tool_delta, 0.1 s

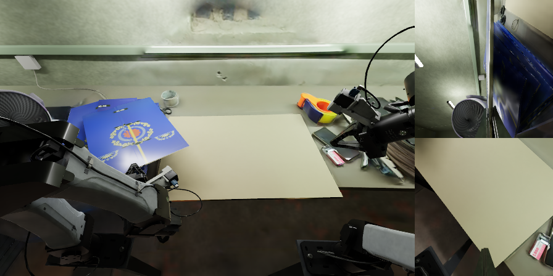R 315 359 293, -45 82 34, 63 3 78, 0. L -227 456 290, -33 11 94, 0 99 -12, 5. Camera 578, -2 75 66, 100 2 0

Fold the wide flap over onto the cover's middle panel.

R500501501500500500500 L468507511504497495495
